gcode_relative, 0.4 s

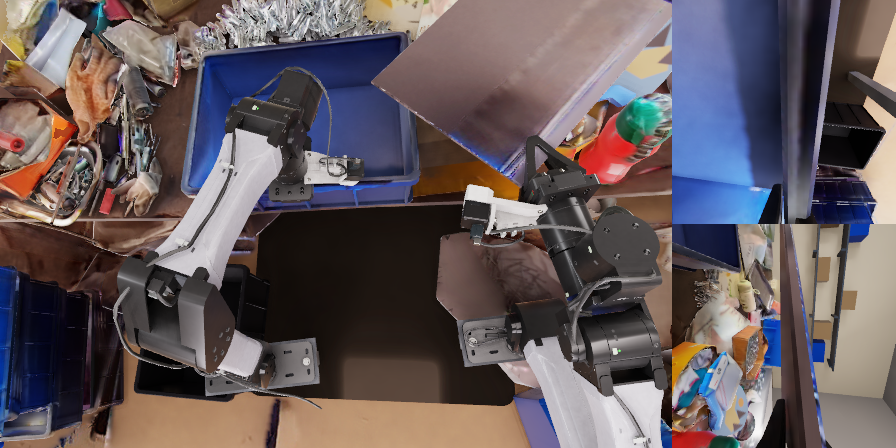R 230 -219 311, 99 7 -15, 15 1 99, 8. L 296 115 137, 7 4 -100, -99 11 -7, 7. Camera 10 -3 873, 27 8 -96, -11 -99 -11

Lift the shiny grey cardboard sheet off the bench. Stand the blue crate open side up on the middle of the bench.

T1 G91 G1 X0.0 Y0.0 Z0.0 A0.0 B0.0 C0.0 S0.0
T2 G91 G1 X2.5 Y-1.5 Z1.1 A0.0 B-0.9 C0.2 S46.5
